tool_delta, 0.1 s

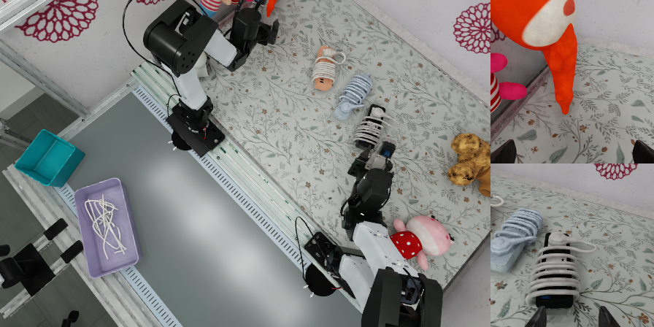R 374 753 230, 46 32 83, 89 -13 -44, 40. L 58 753 687, 37 32 87, 92 1 -40, 92. Camera 863, 0 97 25, 100 0 0

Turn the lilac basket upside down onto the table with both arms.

R508461494512500492499
